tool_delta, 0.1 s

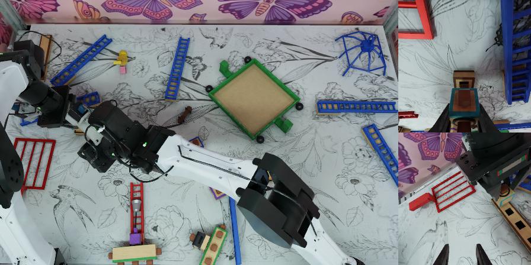R -261 749 286, -77 62 17, 44 32 84, 31. L -323 807 387, 26 97 0, 3 -1 100, 31. Camera 866, 0 92 40, 100 0 0

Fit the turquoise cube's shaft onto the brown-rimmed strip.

R500500500500500500501 L502499501500501500469
